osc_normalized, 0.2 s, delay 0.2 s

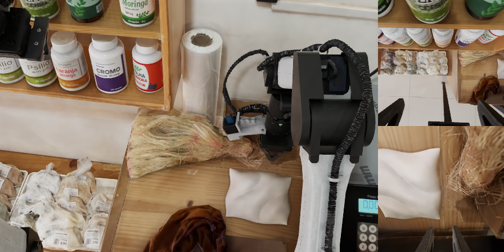R 389 -177 82, 1 0 -100, 100 -2 1, 23. L 272 274 416, 48 1 -88, 2 -100 0, 94. Camera -233 -80 871, 65 10 -76, 15 -99 0

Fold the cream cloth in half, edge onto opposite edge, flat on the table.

[-0.003, -0.001, -0.002, 0.000, 0.000, 0.000, 0.52, 0.000, 0.000, 0.000, 0.000, 0.000, 0.000, -1.00]
